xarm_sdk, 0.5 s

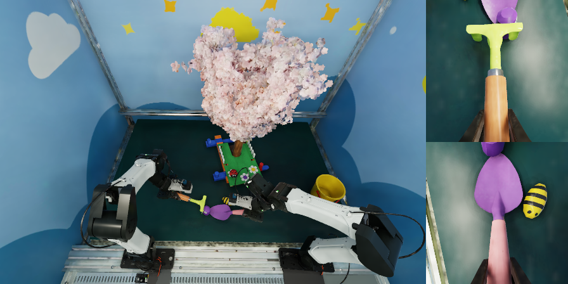R 162 -77 65, 6 39 -92, 98 -20 -2, 22. L 228 204 73, -12 -50 -86, -98 20 3, 22. Camera -126 62 870, 64 0 -77, 1 -100 1
right.set_servo_cartesian([162.0, -77.4, 65.5, -178.6, -23.0, 78.0])
right.set_gripper_position(207)
left.set_servo_cartesian([228.0, 204.4, 73.1, 178.3, -30.7, -100.4])
left.set_gripper_position(207)

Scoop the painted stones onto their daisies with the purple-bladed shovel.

right.set_servo_cartesian([162.1, -77.3, 65.4, -178.6, -23.0, 78.0])
right.set_gripper_position(0)
left.set_servo_cartesian([224.7, 178.6, 78.8, 179.7, -31.1, -100.4])
left.set_gripper_position(0)
